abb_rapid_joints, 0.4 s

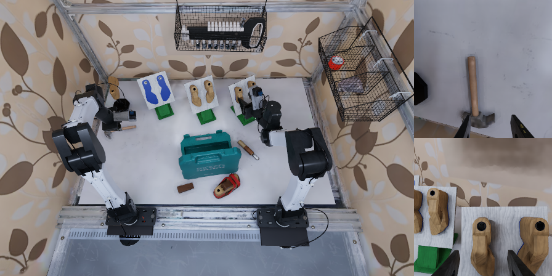R joints 9 107 47 52 -20 -3, 488 -170 174, 87 48 -12, 49 -87 0, 52. L joints 17 112 89 -59 8 97, 389 407 99, 16 -9 -98, -97 -18 -14, 42. Camera -122 -27 947, 47 3 -88, 1 -100 -2
T_ROB_R: MoveAbsJ [9.0,107.0,47.4,52.1,-19.8,-3.1], vmax, fine, tool0;
T_ROB_R: g_MoveTo 51.9;
T_ROB_L: MoveAbsJ [17.3,112.0,88.8,-59.3,8.1,96.8], vmax, fine, tool0;
T_ROB_L: g_MoveTo 41.6;

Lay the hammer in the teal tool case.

T_ROB_R: g_MoveTo 52.8;
T_ROB_L: MoveAbsJ [19.6,125.2,104.4,-66.4,2.0,99.2], vmax, fine, tool0;
T_ROB_L: g_MoveTo 42.0;
